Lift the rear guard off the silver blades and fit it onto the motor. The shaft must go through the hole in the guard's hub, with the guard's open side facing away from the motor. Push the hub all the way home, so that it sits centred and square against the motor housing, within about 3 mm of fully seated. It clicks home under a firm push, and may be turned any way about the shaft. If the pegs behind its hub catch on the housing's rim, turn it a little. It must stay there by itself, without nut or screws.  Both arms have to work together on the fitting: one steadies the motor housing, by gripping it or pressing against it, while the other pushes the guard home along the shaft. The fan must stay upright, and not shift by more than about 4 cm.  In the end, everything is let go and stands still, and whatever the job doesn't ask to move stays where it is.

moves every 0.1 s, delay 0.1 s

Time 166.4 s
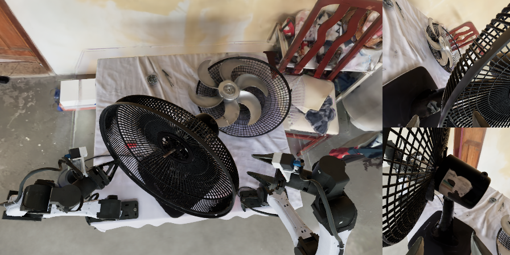C567 R548681297410524535536499593041 L446712308564527572553416485051

R488516546496499493481 L484431508527501512514
R487517545497497493472 L503428508529502516520
R486518542497495494481 L521432507529502520514
R484519540497494494500 L543451502527506526521
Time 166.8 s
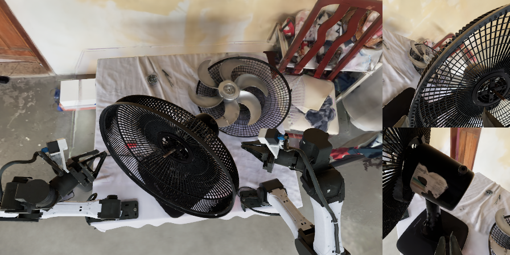C567 R544685312412533535537501593002 L442688309565511575554424463075

R483520539497493495500 L556468498525507530515
R480522536498491495500 L562483493523508531507
R478523534498490496500 L562491490521508530500
R473521526499486498500 L562500486520509530500
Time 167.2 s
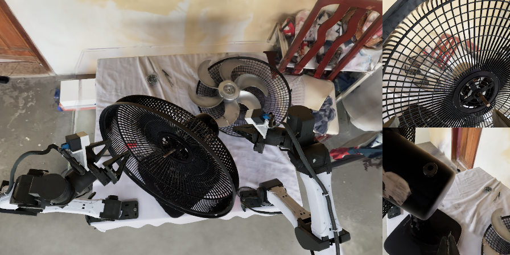C567 R539691327413539530534502594000 L461676308569511572567452444091

R469518520500483499500 L561503485519508528500
R470513510501482501500 L548505489517504523500
R473510504501484502500 L540506490515504520500
R479504497501487502500 L527504492512503515500
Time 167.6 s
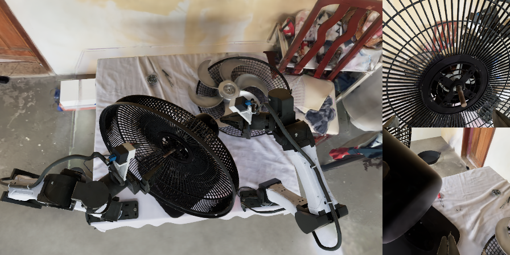C567 R531697336411541519522502598000 L481678303571520568570484431091

R484502494500488502500 L518502495509502511500
R489502495500491502500 L509499498506501506500
R492500496500493502500 L503496500504500502500
R494498495500495502500 L499495500
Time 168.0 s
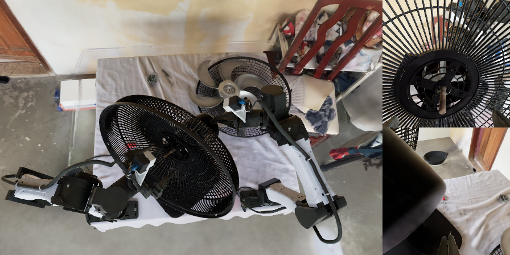C567 R528698337409540513515501599000 L488680301570523567569499428091

R495499495500495502500 L499496501
R495499495500495501500 L499496501
R495500495499496501500 L499497501
R496500496499497501500 L499497501
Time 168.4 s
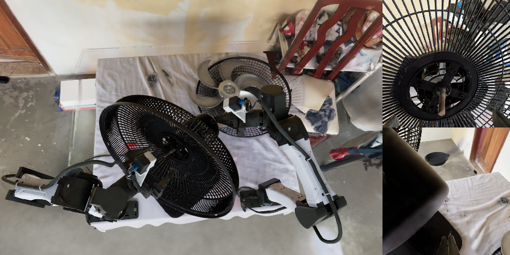C567 R527698336409539511513501599000 L488680301570523567569500428091

R498500498 L499498500
hold
hold
hold
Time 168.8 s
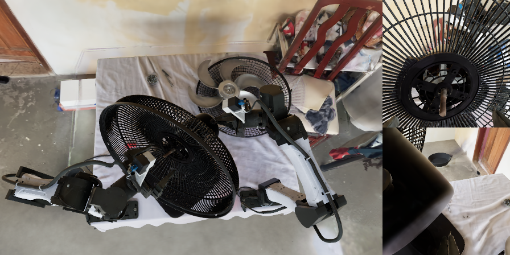C567 R526698335408539509511502599000 L488679301570522568570500428091

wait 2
R498500498 L502501502
R496499496 L503502504
R496499496 L504505504
R496499496 L505509504
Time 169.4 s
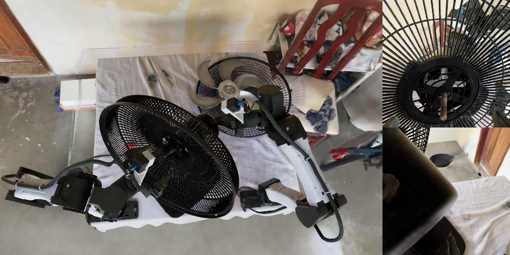C567 R525697334408538507508501600000 L488678302570520569571498429091

R497499496 L507512503500502503500
R498499497499503499500 L507514502500503504500
R499498497500503499500 L507514502499503504500
R498498496500504499500 L507514503499503503500
